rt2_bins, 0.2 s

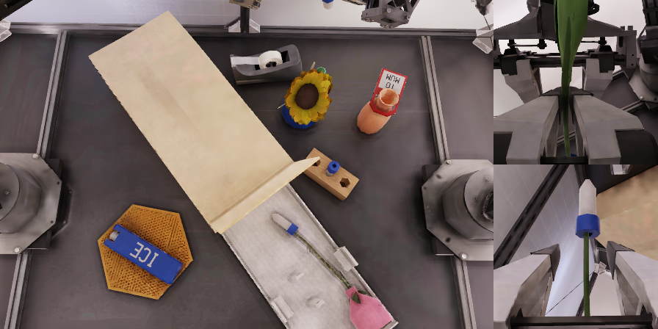R 240 -143 371, 42 38 -83, -91 15 -39, 36. L 217 -96 435, -12 -98 -17, -90 17 -40, 4. Camera -148 -5 773, 30 0 -95, 1 -100 1

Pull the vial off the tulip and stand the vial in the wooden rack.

0 133 133 115 128 130 127 106 128 128 128 128 128 128 255
